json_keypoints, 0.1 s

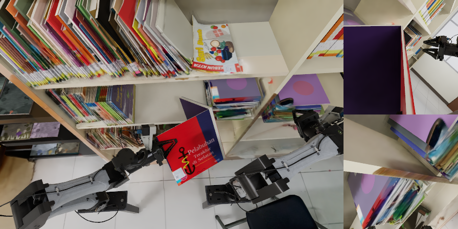R 232 -515 271, 82 -1 -57, -50 -50 -71, 43. L 168 -44 253, 43 -90 5, -72 -30 63, 3. Camera -90 -32 962, 46 -1 -89, -6 -100 -2
{"right": {"points": [133.9, -513.9, 340.1, 247.9, -499.2, 293.5, 216.5, -530.3, 249.0]}, "left": {"points": [117.2, 64.1, 246.8, 160.0, -47.8, 260.1, 176.6, -40.8, 245.5]}}

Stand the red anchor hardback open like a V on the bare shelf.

{"right": {"points": [133.8, -513.9, 340.0, 247.8, -499.2, 293.5, 216.7, -530.3, 249.2]}, "left": {"points": [105.0, 76.8, 267.7, 150.8, -32.0, 291.7, 166.1, -26.2, 280.3]}}
